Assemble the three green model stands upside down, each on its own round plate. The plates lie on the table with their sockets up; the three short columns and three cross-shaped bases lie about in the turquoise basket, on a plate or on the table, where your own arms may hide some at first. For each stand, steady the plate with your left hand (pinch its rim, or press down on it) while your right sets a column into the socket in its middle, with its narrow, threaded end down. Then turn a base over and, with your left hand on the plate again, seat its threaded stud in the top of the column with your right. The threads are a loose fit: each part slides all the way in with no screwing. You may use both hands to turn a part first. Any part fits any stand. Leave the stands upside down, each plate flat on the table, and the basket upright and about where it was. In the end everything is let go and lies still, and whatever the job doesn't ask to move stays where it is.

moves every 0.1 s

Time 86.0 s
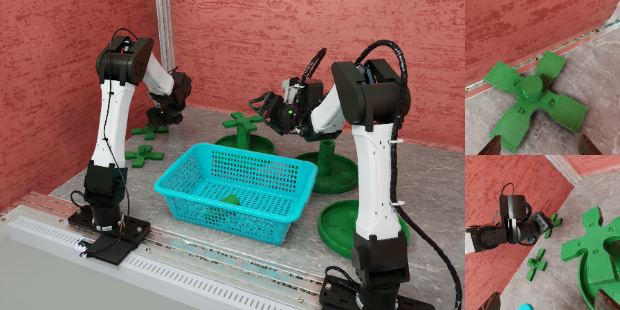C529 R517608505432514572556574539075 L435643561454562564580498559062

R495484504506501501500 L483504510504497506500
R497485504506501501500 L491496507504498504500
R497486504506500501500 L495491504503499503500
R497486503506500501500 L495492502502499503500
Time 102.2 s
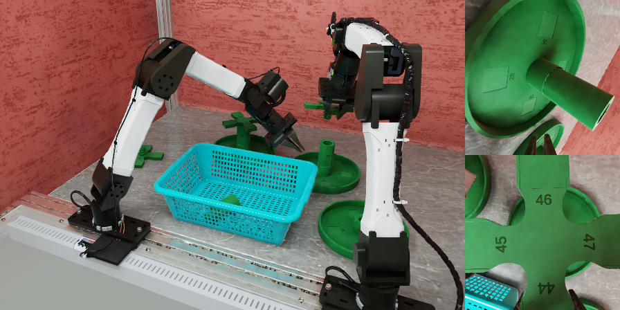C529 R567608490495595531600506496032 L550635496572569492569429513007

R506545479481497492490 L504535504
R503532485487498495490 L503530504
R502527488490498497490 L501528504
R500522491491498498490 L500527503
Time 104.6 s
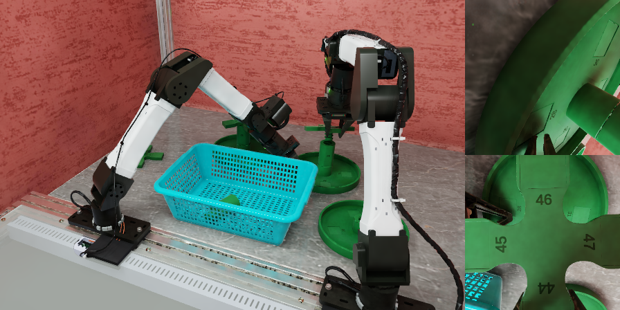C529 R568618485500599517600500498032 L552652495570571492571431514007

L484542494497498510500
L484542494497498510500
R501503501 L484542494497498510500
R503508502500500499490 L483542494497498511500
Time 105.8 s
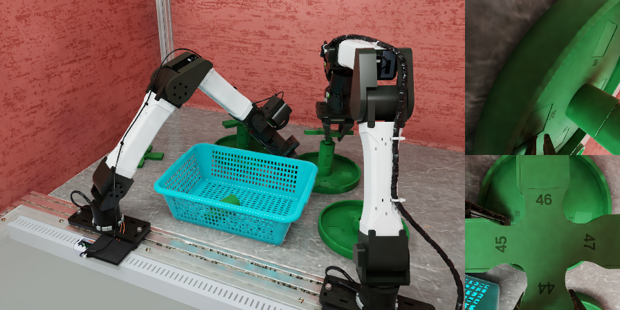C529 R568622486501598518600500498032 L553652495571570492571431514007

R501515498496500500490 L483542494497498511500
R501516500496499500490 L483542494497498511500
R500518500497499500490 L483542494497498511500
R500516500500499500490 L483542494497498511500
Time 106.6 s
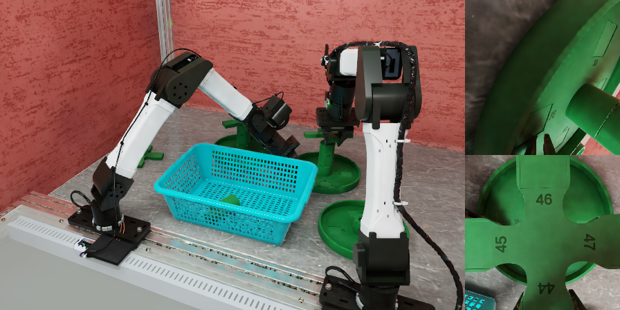C529 R568626486501596529600500498033 L553652495571570492571431514007

R500524495513500500490 L483542494497498511500
R501524495514500499490 L483542494497498511500
R501520496512500499490 L483542494497498511500
R500516495511500499490 L483542494497498511500
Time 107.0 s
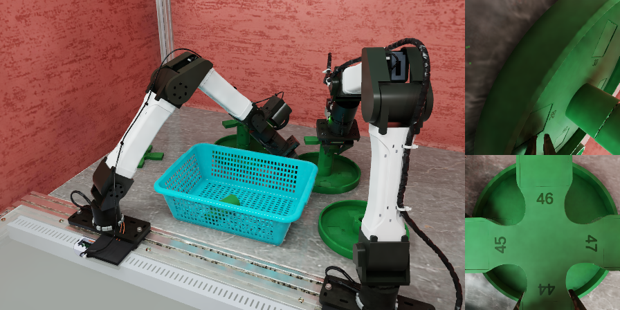C529 R568631485501590543600500498032 L553652495571570492571431514007

R501518492504500500490 L483541494497498511500
R501520488499500500490 L483542494497498511500
R501526484493500500490 L483541494497498511500
R500532479490500500490 L483542494497498511500
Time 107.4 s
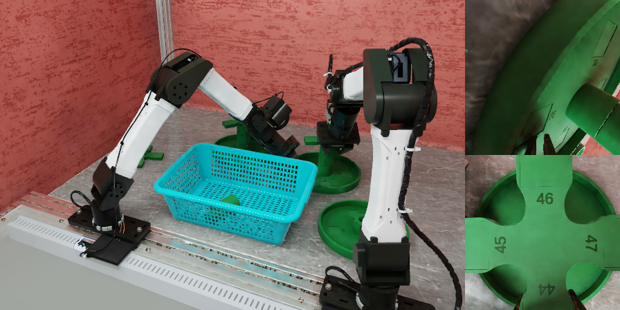C529 R568631485501588548600500498032 L553652495571570492571431514007

R500531479490500500490 L483542494497498511500
R500531479490500500490 L483542494497498511500
R500531480489500500490 L483542494497498511500
R500531480489500500490 L483542494497498511500
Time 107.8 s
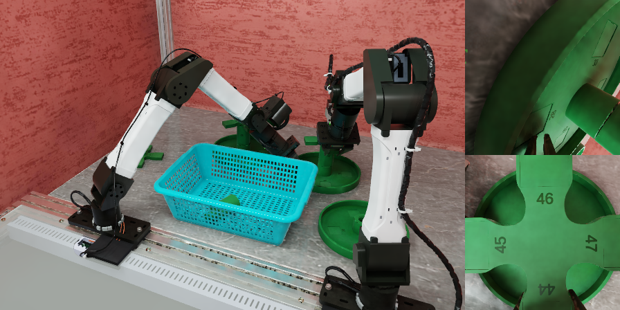C529 R568632485501588548600500498032 L553652495571570492571431514007

R500531480489500500490 L483542494497498511500
R500531480489500500490 L483542494497498511500
R500531480489500500490 L483542494497498511500
R500531480489500500490 L483542494497498511500
R500515490495500500490 L487531496498499508500
R500500500500500500490 L492520497498499505500
R500500499500500500536 L496508498499499503500
R500499498500500500536 L500495500500500500500
R500497498500500500531 L499488500
R500495497 L499481500
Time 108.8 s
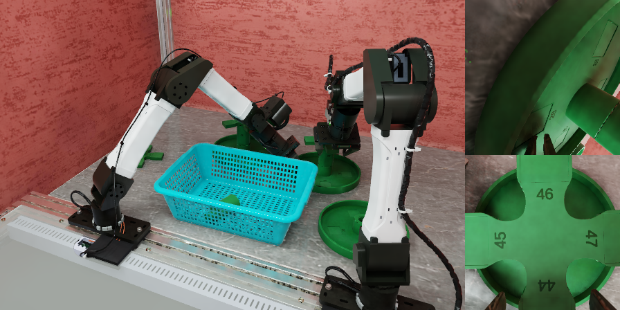C529 R568632485501588547600500498067 L553652495570571492571431515007

R500488496 L495472500
R500482494 L493464500
R500470491 L490456502
R499460488 L488452502503500497500
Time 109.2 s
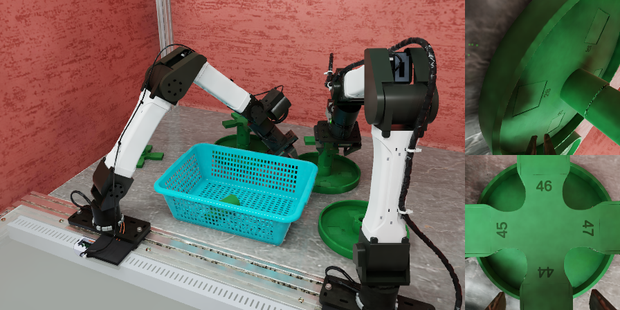C529 R568629483501589546600500498067 L550646493568572490573433516007

R491457486497504507500 L485453502503500497500
R483460484491508515500 L482458503502500498500
R462467474485511520500 L479460505
R442477462479513523500 L477460506
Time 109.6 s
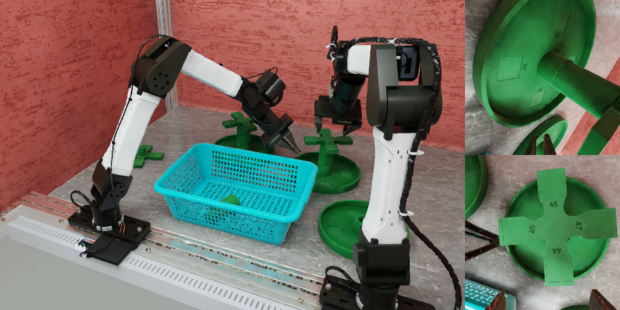C529 R562613482494589544599511492067 L546633494569572492572432516007

R428488450477512521508 L481456512
R425489444478512518508 L486449517
R431489440480512513505 L491445522503502497500
R437483439483513510500 L490446521503502497500
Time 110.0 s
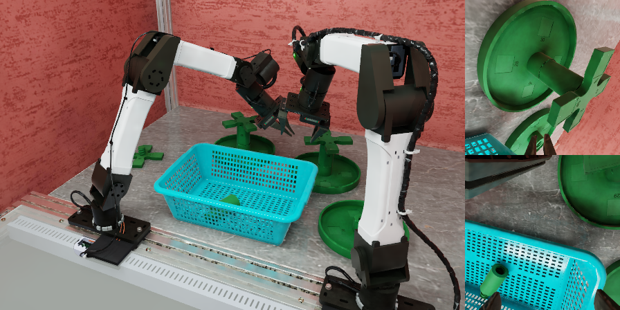C529 R538610467482595526596523482074 L542621500569572492572432517007

R441479437486514508500 L486452516502502498500
R444479437488515507500 L484457513
R445491439484517506500 L481462506
R445502444481520505500 L479462502
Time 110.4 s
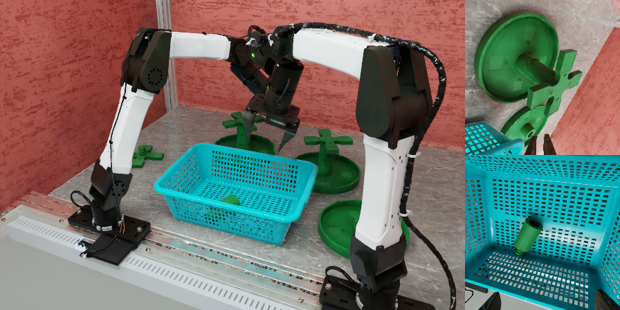C529 R516605448477596515592526472074 L539610504569572492572432517007

R448524463476524503500 L478466498
R451544481472526501500 L477464496502502499500
R461564501470527499500 L478464498503502497500
R468570511471526499500 L479465500504502497500
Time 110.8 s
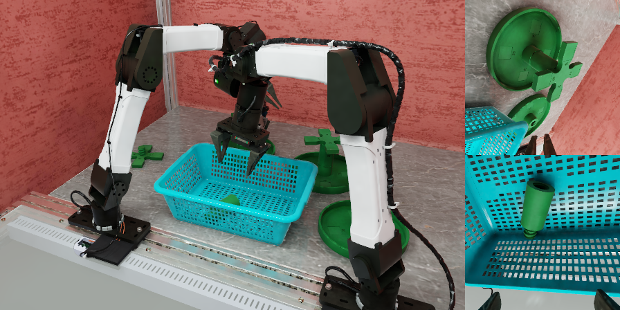C529 R501620443480598493584514447074 L532604503568573491573434518007

R475561515477522501500 L481470503504502496500
R480552517482519503500 L484474504504502496500
R488538513488515503500 L487478504503502496500
R492530508491511502500 L490478504504502496500
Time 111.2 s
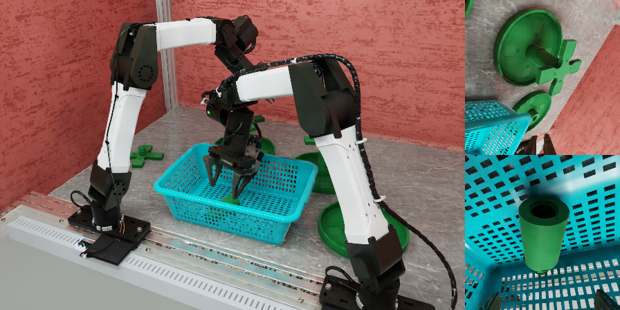C529 R495637447477595479574503432074 L528600504567573490573435518007

R495517503495507502500 L494479503504502496500
R498509501497504501500 L496480502504502496500
R501504499498503500500 L498482502504502496500
R503504498497502499500 L498484502504501496500
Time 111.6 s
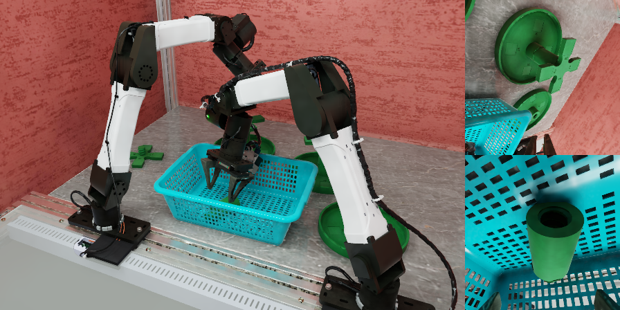C529 R493639448475594479571503430075 L527599504567573490574435517007

R503505498497502499500 L499485503504501496500
R503504497497501499500 L499485503504501496500
R504504498 L499486503504501496500
R504504498 L499488502504501496500
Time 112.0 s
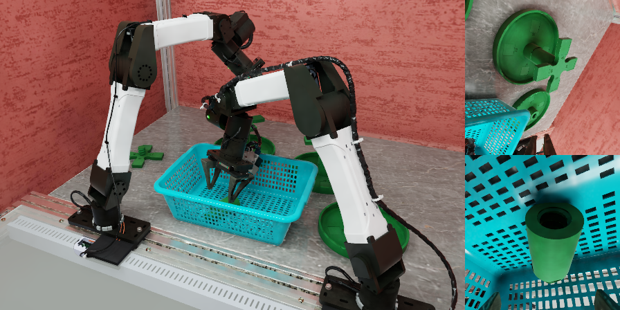C529 R493640449475594478571503429075 L526597505569572491572433516007

R503503498 L500492501502500497500
R502502497 L501497501
R502501497 L502502502
R501501497 L502505502
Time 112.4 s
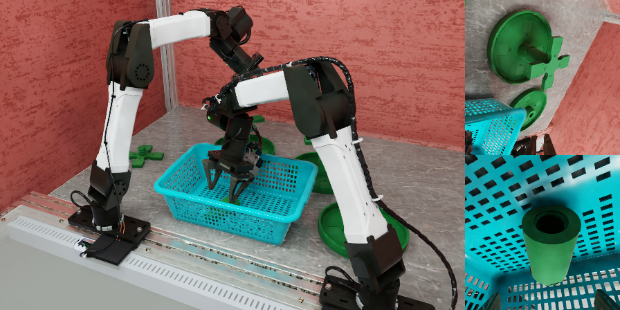C529 R494640448475594477570502429075 L526594505571570492571431514007

R501501498 L501505501
L501505501
L500506500
L500506500
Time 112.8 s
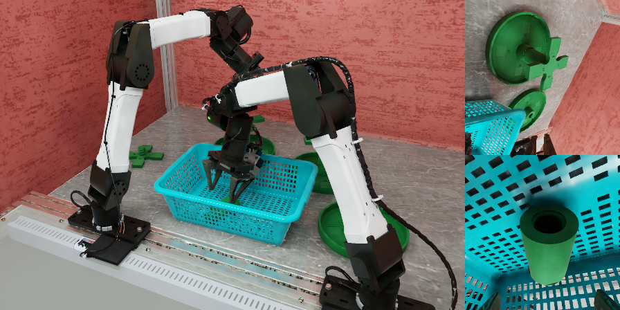C529 R494640448475594477570501429075 L527594505571570493570430513007

L500506500
L500505500
L500505500
L500505500
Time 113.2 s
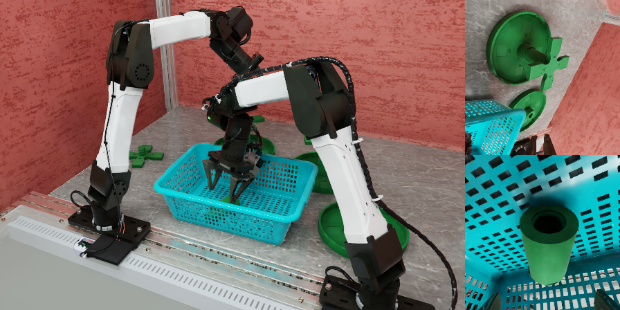C529 R494640448475594477570501429075 L526594505571570492570430514007

L500504500
L500503500
L500502501
L500502501
L500502500
R498510497
R496521495
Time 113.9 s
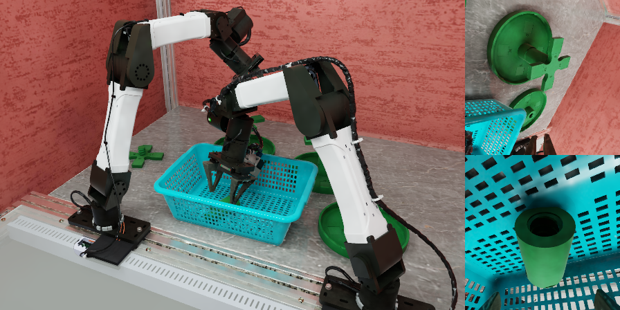C529 R495642447476594476570499429075 L526595505571570492571431514007

R493529494501501499500
R489530498
R486524500504500501500
R487517503505500502500
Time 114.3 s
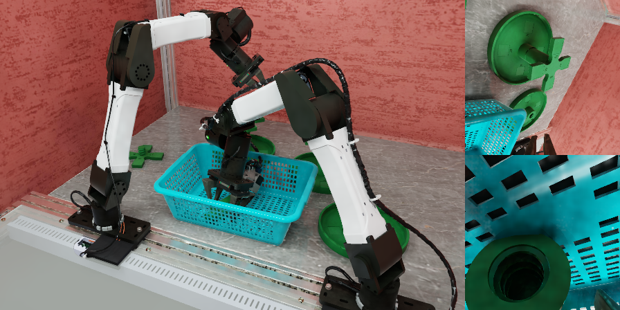C529 R494651444478594474570496429075 L526595505571570492571431515007

R490510506505501502500
R492506506504501502500
R493503506503501502500
R495502504503500501500
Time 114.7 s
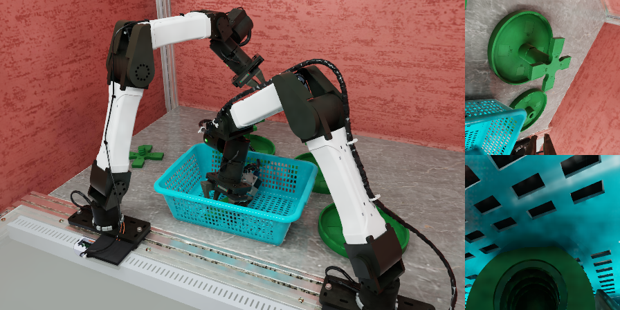C529 R493653444477594475570499428075 L526595505570570492571431515007

R496501503503500501486
R496500503502500500486
R496499503502500501491
R496499504
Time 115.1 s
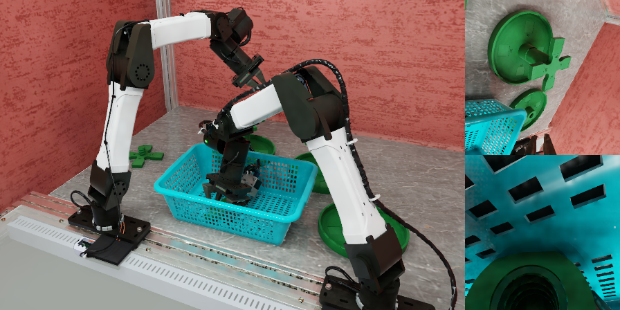C529 R493654444477594475570499428061 L526595505570570492571431515007

R496498504
R496498503
R497498502502500500460
R498498502501500500460
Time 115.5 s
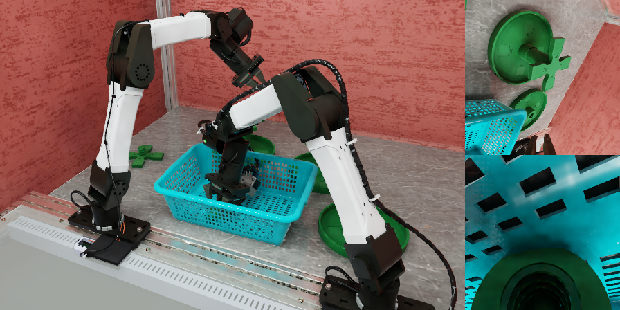C529 R492654444476594476570500429041 L526595505570570492571431515007

R499498503501500500460
R500497503501500500462
R501497502501500500462
R502498501500500500462
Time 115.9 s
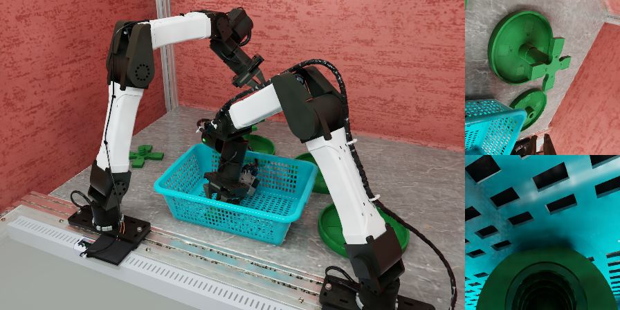C529 R491653445476594477570501429039 L526595505570570492571431515007

R501499501
R501499500
R501499500
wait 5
R501495500
R502492500
R501485500
R501480500
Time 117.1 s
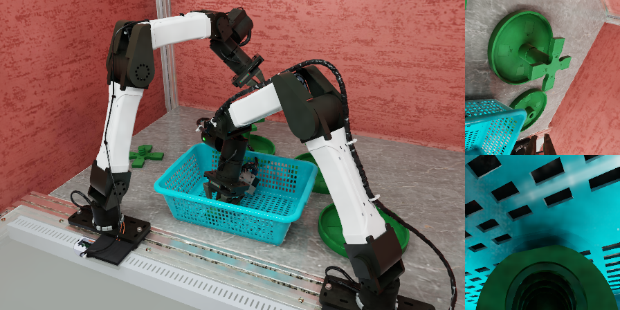C529 R491652445476594476570500429039 L526595505570570492571431515007

R501470500
R501463500
R503449501506495507490 L502502496
R507439500511490514490 L505505492
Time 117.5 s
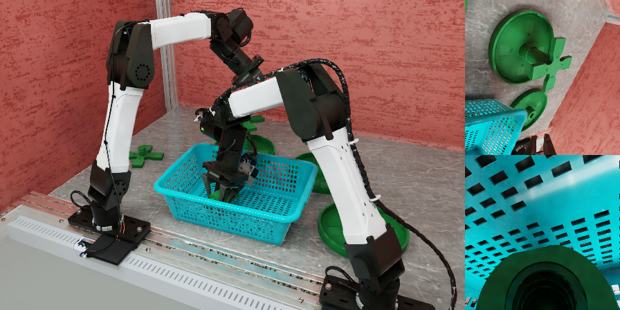C529 R491644446475594478571502430039 L526596505570571491571432515007

R517432499519484519490 L509507486
R526432497524479522490 L512505481
R533438494529476521490 L518502473503500498500
R535442494532475520490 L520498469505500497500
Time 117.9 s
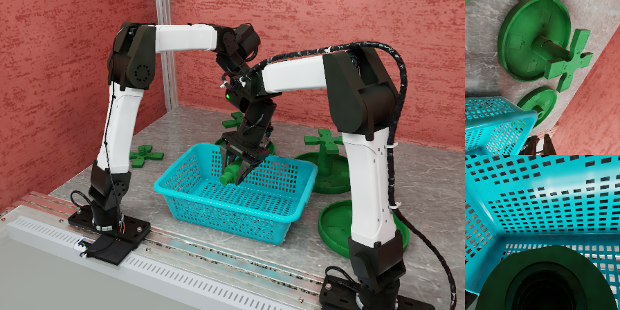C529 R501623443461592492579529446039 L529606498566574487575436517007

R539447492536475516490 L524495466506499496500
R542450492538475514490 L526495464506498496500
R548455492541475509490 L527497464505497496500
R552459493542475506490 L528498465505497497500
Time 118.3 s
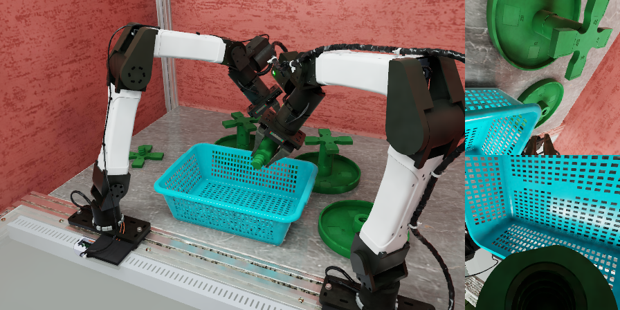C529 R518608439450585514582552476039 L537612484564576486577438514007

R556464495542475500490 L528497465505496497500
R558467497541475496490 L528496465505496497500
R558472499536476492490 L528498464504496497500
R557477500532476490490 L527499464504496498500
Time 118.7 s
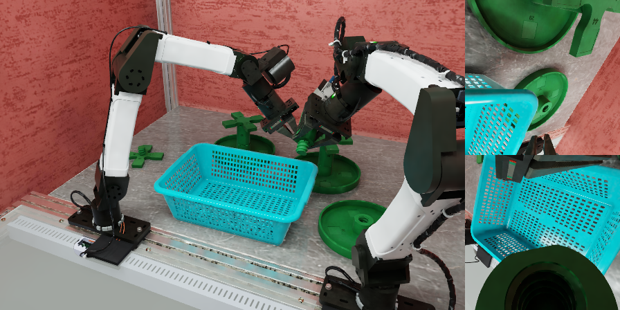C529 R541598440450578537586551507039 L545615469563577487578438511007

R554481501527478489490 L526502463503495499500
R551478502527479490490 L526506462503495500500
R550481503527480491490 L525512461504495501500
R550487503526482491490 L524514462504495502500
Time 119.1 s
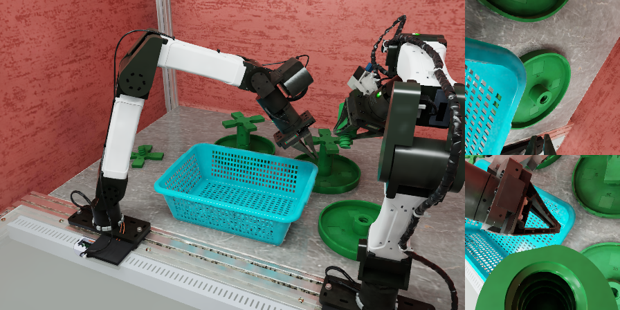C529 R563595441455575549589538524039 L551619454561579489579440509007

R547505501525484492490 L523511462505495502500
R542517500526486493490 L523508462506494501500
R528534498523487494490 L524504462509494501500
R518544499521489495490 L524502461511494500500
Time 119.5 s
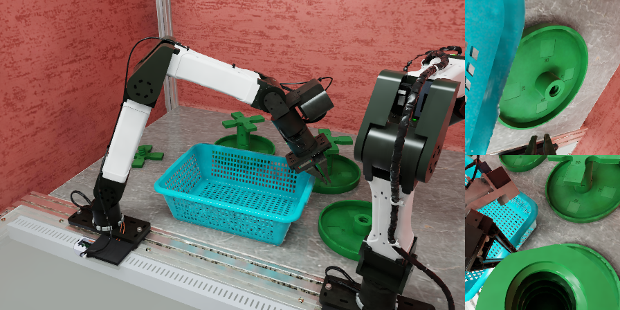C529 R577604438456570556589530534039 L557625439556582493583444506007

R507544500520490495490 L522504463514495502500
R504541502519493495490 L518509465517494504500
R501535503518495494490 L513513471521495506500
R499530503516496494490 L508517476525495508500
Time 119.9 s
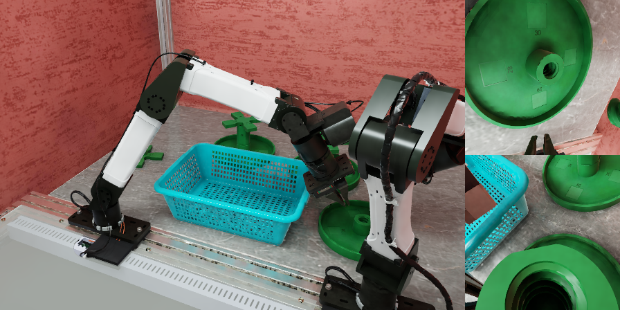C529 R578622435454566559588526540039 L564630424553585505585447497007

R498524503515497495490 L504520486524495507500
R498522503513497496490 L501523494523496505500
R498518504512498497490 L498523504518496503500
R498516504511498498490 L501520508513496501500
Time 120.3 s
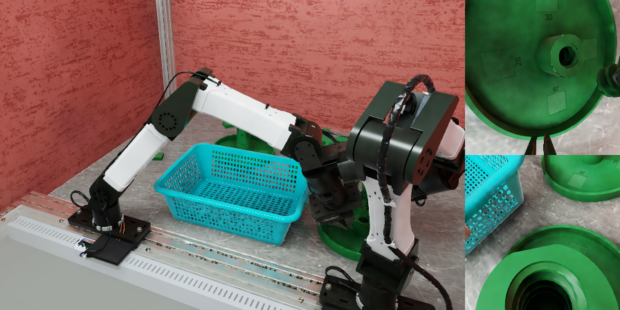C529 R576631433454565561588521543039 L564640418547586521588455487007

R498512505510499499490 L503515510509496499500
R499509505509499499490 L504513508507497498500
R499503505508499500490 L502510506505498499500
R499499505508499501490 L502505504504499499500
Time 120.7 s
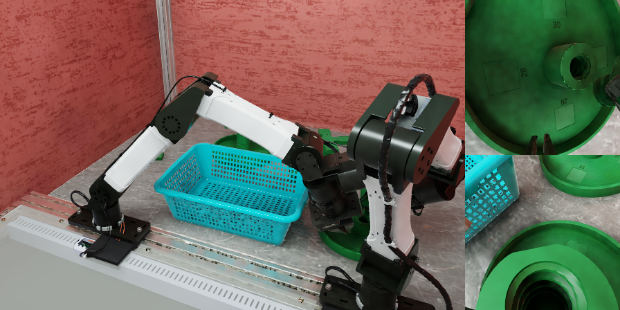C529 R577635433456564562588518543039 L565644420547585525589455487007

R498496505507499501490 L502503503504499499500
R497496504506499502490 L502503503504499499500
R496497503506499502490 L501507504504499499500
R496497503506499502490 L501511504504499500500
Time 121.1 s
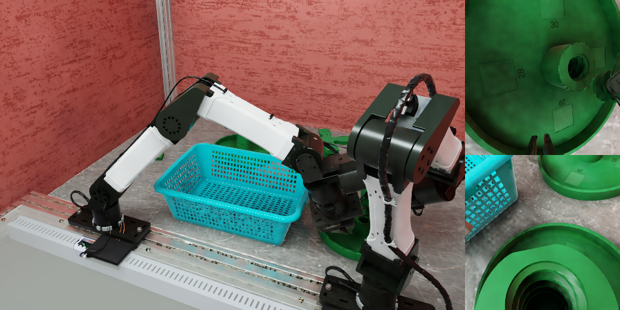C529 R577635434456563564588518544039 L565645420547584525588454487007

R497497502505499502490 L502517505504499500500
R499496502504499501490 L504520505503499500500
R500497502 L504520506503499500500
L504519506503499500500
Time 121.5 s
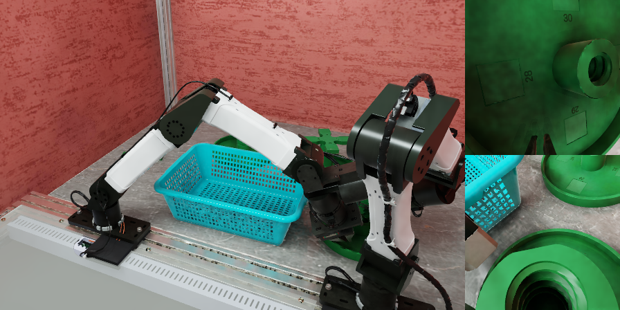C529 R576634434454560566587517545039 L566651420547585525588455487007

L504514507503499499500
L503511507503499499500
L497516506503499502500
L490524507504500506500
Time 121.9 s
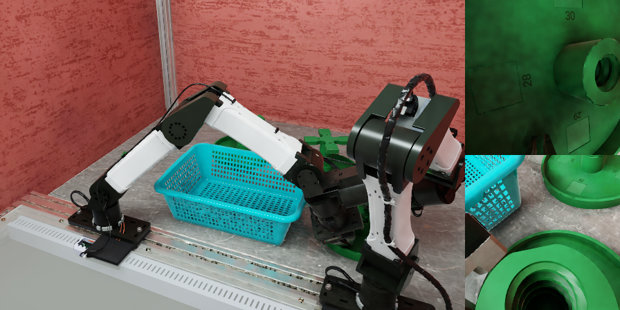C529 R576634434454559566587517546039 L567652420548584525588453487007

L483533508504500510500
L476543508504500514500
L476543508504500514500
L476542508504500514500
L476542508504500514500
L476542508504500514500
L476542508504500514500
L476542508504500514500
L476542508504500514500
L477542508504500514500
R498507504 L477542508504500514500
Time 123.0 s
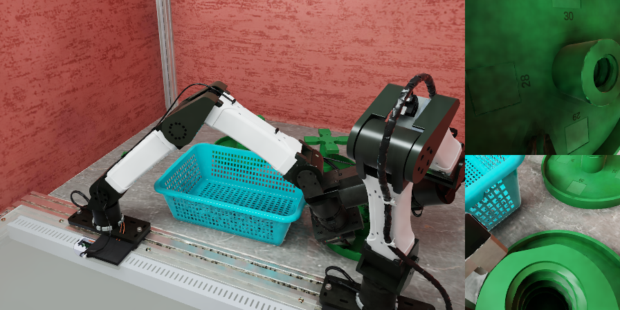C529 R576634434454559566587517546039 L567652420549584525587453487007

R496514509498500500490 L477542508504500514500
R497517508 L477541508504500514500
R500516507 L477541508504500513500
R504512505499502497490 L478541508504500513500
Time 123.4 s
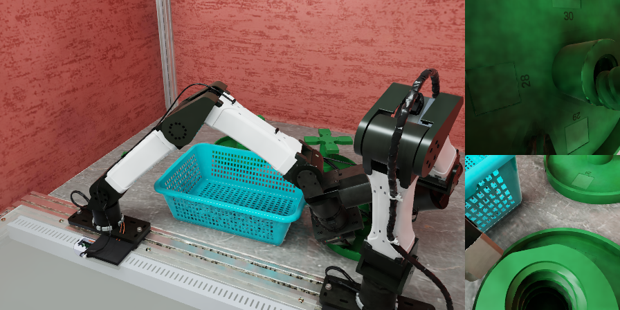C529 R574639436453560565587519546039 L567652420549584525587453487007

R504511503498502497490 L477542508504500513500
R501511499497501498490 L476542508504500514500
R500510497496501499490 L476542508504500514500
R499510498496501499490 L476542508504500514500
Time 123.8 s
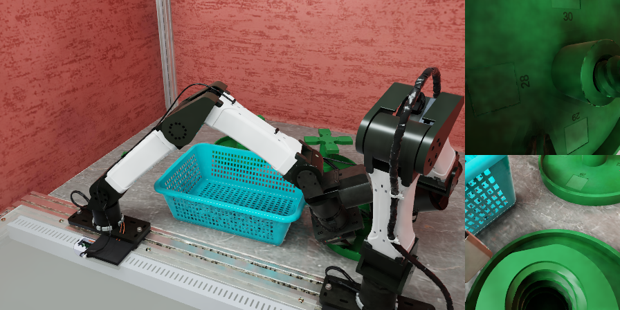C529 R575640437454559566587517546039 L567652420549583525587453487007

R499511498496501499490 L476542507504500514500
R499512500496501499490 L476542507504500514500
R499512501495501500490 L476542508504500514500
R499511501497501500490 L477542508504500514500
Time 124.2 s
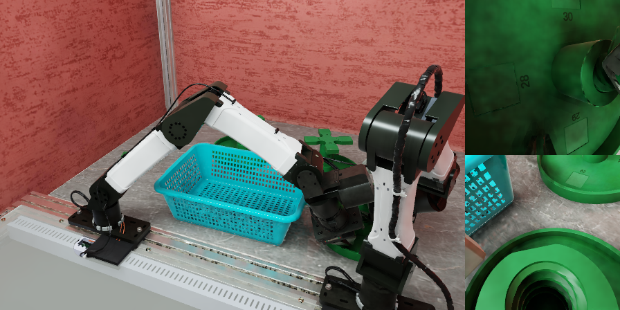C529 R575641437454560565587517546039 L567652420549583525587453487007

R500508501500501500490 L477542508504500514500
R500507499505501499490 L477541507504500514500
R500507498510501499490 L477541507503500514500
R500508495513501499490 L477541506503501514500
